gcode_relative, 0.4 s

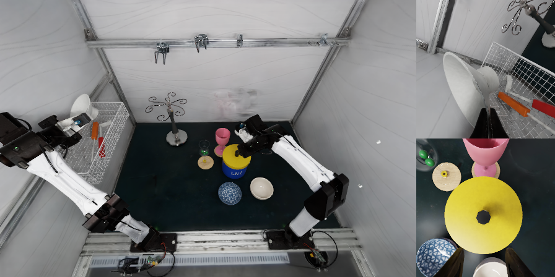R 346 -116 219, 37 21 -91, 50 -86 0, 49. L 303 513 469, 93 -10 -34, -35 -43 -83, 3. Camera -131 64 888, 64 -1 -77, -2 -100 0

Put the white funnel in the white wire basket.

T1 G91 G1 X0.0 Y0.0 Z0.0 A0.0 B0.0 C0.0 S49.8
T2 G91 G1 X0.0 Y-0.4 Z0.6 A0.0 B-0.1 C-0.2 S0.0
